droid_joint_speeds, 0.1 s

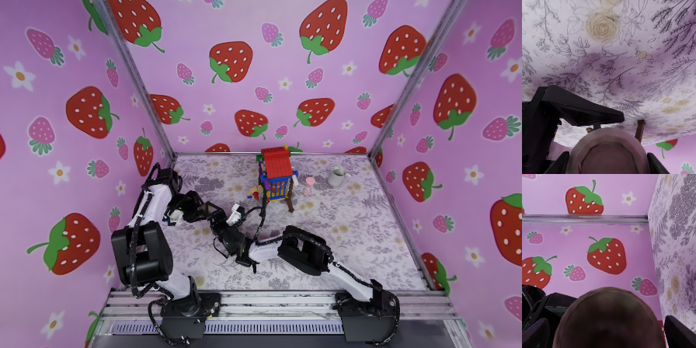R joints 70 144 90 58 33 88, 311 263 135, 81 58 7, 6 4 -100, 89. L joints 14 90 69 -64 30 -102, 303 287 140, 19 -48 -86, 92 39 -2, 58. Camera -124 55 882, 64 0 -77, 0 -100 -1

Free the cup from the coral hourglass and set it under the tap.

[-0.01, 0.02, 0.01, 0.06, -0.01, 0.00, 0.11, 0.00, 0.00, 0.00, 0.00, 0.00, 0.00, 0.45]
